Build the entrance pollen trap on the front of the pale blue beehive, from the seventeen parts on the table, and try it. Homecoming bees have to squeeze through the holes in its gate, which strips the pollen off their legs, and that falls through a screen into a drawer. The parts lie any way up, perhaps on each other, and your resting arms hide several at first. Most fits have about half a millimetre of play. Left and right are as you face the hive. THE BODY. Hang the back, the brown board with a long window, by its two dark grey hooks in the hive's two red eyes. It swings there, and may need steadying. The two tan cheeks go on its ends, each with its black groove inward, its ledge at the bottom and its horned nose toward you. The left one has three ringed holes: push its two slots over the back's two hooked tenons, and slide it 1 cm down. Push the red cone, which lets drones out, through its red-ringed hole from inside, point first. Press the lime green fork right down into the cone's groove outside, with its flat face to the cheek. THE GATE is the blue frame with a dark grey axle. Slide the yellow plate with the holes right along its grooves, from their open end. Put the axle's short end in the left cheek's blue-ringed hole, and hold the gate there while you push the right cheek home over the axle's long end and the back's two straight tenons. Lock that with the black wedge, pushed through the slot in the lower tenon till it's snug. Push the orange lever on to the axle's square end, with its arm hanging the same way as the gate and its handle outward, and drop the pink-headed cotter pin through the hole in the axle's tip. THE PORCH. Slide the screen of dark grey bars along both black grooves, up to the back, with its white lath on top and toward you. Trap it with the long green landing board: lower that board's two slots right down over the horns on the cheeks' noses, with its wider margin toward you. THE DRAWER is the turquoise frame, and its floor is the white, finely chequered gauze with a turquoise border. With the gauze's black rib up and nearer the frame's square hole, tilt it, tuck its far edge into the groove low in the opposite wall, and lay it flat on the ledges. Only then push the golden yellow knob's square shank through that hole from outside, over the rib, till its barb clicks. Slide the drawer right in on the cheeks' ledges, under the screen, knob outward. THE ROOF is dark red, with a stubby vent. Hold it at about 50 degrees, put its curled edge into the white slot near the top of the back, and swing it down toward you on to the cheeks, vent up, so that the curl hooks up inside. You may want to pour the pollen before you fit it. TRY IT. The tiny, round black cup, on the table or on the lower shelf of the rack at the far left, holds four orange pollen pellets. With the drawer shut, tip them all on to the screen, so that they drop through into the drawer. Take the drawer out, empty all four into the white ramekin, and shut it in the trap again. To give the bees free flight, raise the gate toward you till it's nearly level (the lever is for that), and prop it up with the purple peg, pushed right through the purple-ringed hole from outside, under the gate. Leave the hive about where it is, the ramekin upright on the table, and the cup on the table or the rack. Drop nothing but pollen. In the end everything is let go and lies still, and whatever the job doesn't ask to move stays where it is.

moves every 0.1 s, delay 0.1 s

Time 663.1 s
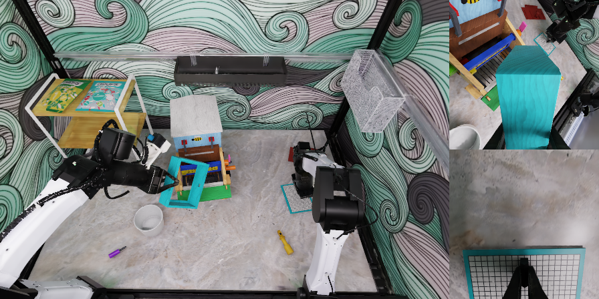C550 R579725378526596505516501401008 L466656350567567532569459441039

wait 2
R499495500
R499490500
R500480500
R500471500
R501469499
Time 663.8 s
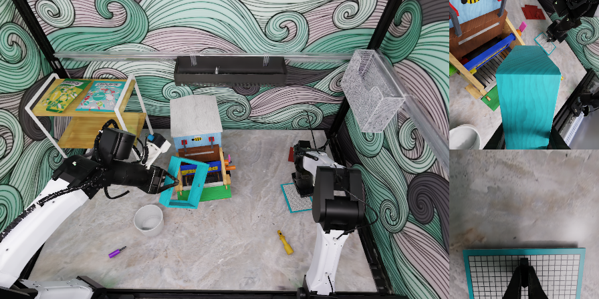C550 R579723378525597503516499401008 L466656350567567532569459441039

R501470498
R501475497
R501479498
R501482500503500499493
R501484502503500499493
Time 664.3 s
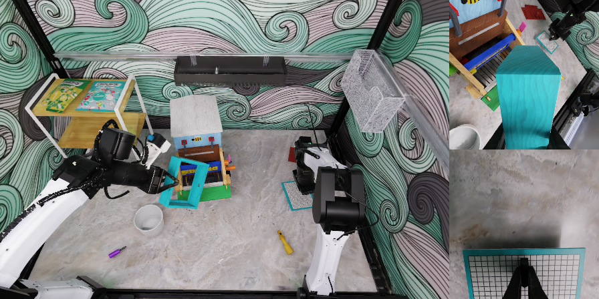C550 R579719377525597501516497401008 L466656350567567532569459441039

R501484503504500499493
R501485503504500499493
R501490502503500499493
R501496500
hold
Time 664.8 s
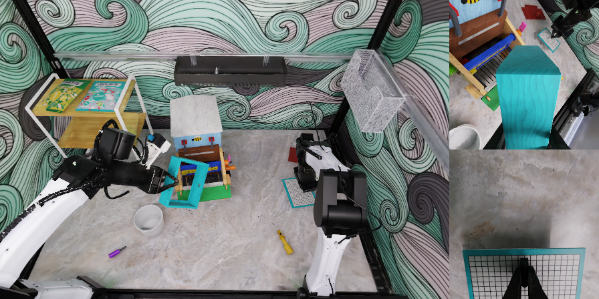C550 R579714378525597505516501401008 L466656350567567532569459441039

R501503500
R501503500
R501503500
R501503500
R501503500
R501503500
R501502500
R501502500
R501502500
R502491498500500498493 L509502505500498499490
R504479497501500496493 L519504510501495497490
R506465494503500494493 L529506516501493495490
R507452493505500493493 L534507518502491493490
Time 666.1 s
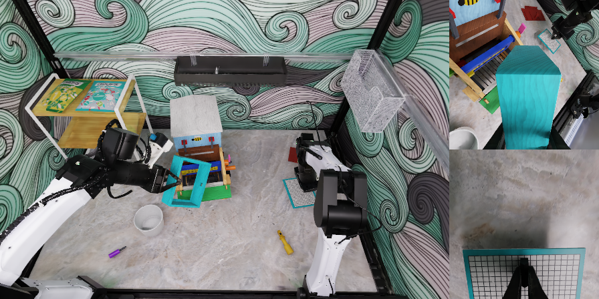C550 R580711377528596504516500401008 L472657351568565533569457441039

R508442492506499492493 L534508521501489492490
R508440489506500491493 L533506519502487491490
R508444486505499491493 L533502518502487489490
R507448482503499491493 L533500516502488488490
R504463486502499494493 L522499515502490491490
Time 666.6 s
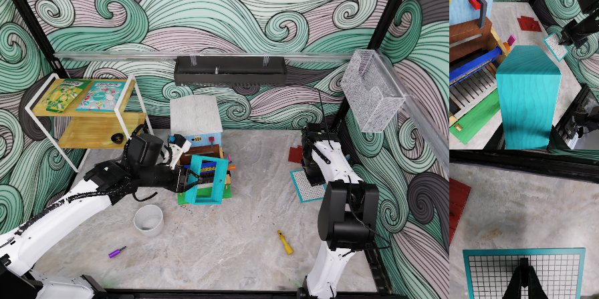C550 R583694374536592511516505401008 L484660355570560538570452447039

R502461486503499494493 L523499515502489490490
R500459485505500494493 L526500514501489489490
R499456484506500494493 L530501513501489488490
R495451487511502496493 L535504515500488485490
R491452488514503498493 L538505518500487483490
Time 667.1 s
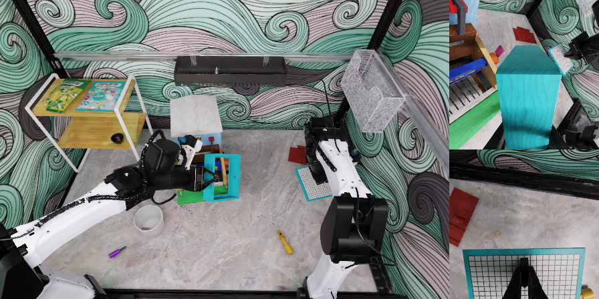C550 R584681369542589515517509402008 L495662357573553544569444454039

R490462491513504499493 L532502518500488484490
R488464491514504501493 L534501517500487482490
R486464492516504502493 L536499515499486479490
R488468494514504502493 L532497512500488480490
R481468497515499503493 L534499509498488478490
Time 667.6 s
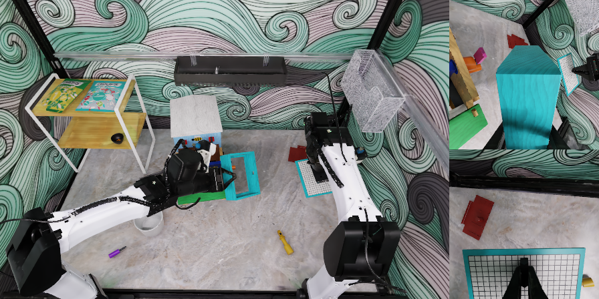C550 R579668366542586528514524404008 L510668361576543549563431464039

R475470501515495503493 L535499507497487475490
R465473506514488503493 L537499504496486472490
R458475510514483503493 L537501499495487471490
R469483510511487503493 L523494501497490477490
R468485510510486503493 L513488503499490479490
